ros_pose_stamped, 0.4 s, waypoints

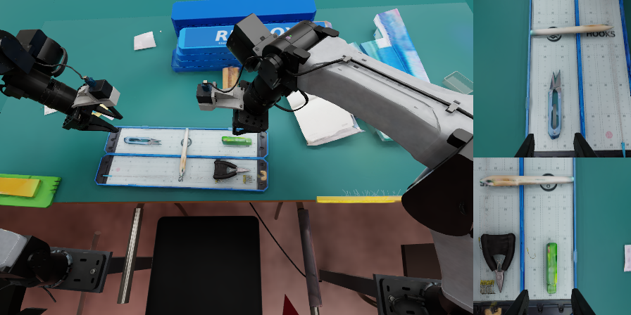R 339 18 104, 0 43 -91, 100 2 1, 40. L 333 320 98, 0 -57 -82, -100 -2 1, 37. Camera 57 -23 568, 39 7 -92, 8 -100 -5
right_pose: {position: {x: 0.3393, y: 0.0183, z: 0.1042}, orientation: {x: -0.681, y: -0.699, z: -0.155, w: 0.153}}
right_gripper: {position: 0.0397}
left_pose: {position: {x: 0.3332, y: 0.3197, z: 0.0976}, orientation: {x: 0.684, y: -0.666, z: 0.209, w: 0.212}}
left_gripper: {position: 0.0367}

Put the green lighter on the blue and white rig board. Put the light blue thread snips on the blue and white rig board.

right_pose: {position: {x: 0.3383, y: 0.0167, z: 0.0964}, orientation: {x: -0.682, y: -0.701, z: -0.145, w: 0.152}}
right_gripper: {position: 0.0402}
left_pose: {position: {x: 0.3326, y: 0.3198, z: 0.0976}, orientation: {x: 0.683, y: -0.667, z: 0.209, w: 0.213}}
left_gripper: {position: 0.0379}
